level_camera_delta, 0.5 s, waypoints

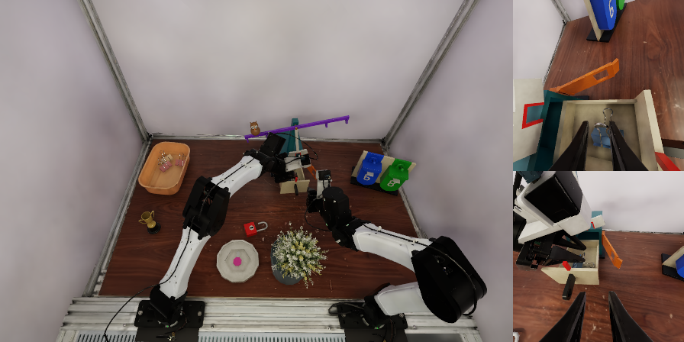R 219 761 518, -13 43 89, 99 2 13, 29. L 160 790 617, 68 68 28, 9 30 -95, 28. Camera 894, 2 79 62, 100 -2 0

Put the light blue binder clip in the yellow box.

R500500500500500500501 L499505500500500502501
